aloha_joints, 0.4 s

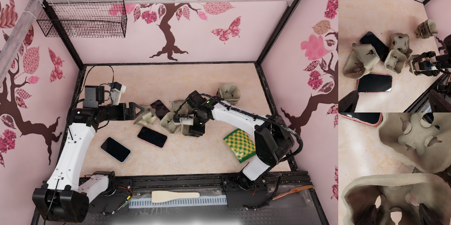R joints 37 97 66 -50 -9 -43, 248 -86 75, 3 21 -98, 99 -17 0, 54. L joints -5 64 61 -49 37 -9, 269 178 238, 42 -64 -64, -31 -77 56, 92. Camera -126 47 917, 49 -2 -87, -4 -100 0
[-0.082, 1.120, 1.060, -0.859, 0.638, -0.157, 1.00, 0.649, 1.686, 1.158, -0.881, -0.150, -0.746, 0.59]

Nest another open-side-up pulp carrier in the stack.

[-0.082, 1.120, 1.060, -0.859, 0.638, -0.157, 1.00, 0.647, 1.689, 1.159, -0.881, -0.148, -0.747, 0.70]
